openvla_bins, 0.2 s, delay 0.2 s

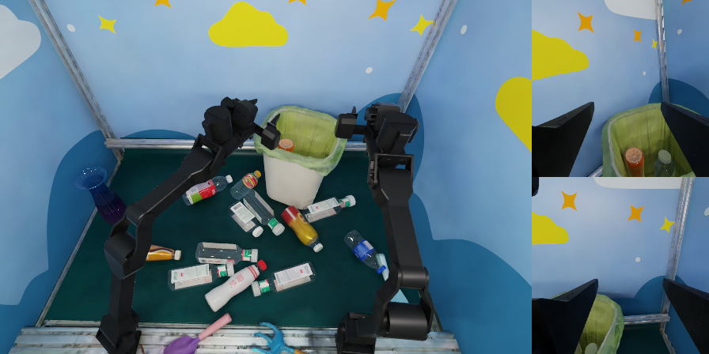R 272 -170 717, 9 -75 65, 100 8 -5, 79. L 0 -188 771, 61 -64 47, 78 57 -24, 77. Camera 889, 1 -65 -76

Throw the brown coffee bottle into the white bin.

128 128 128 128 128 128 234 129 128 129 128 129 128 230
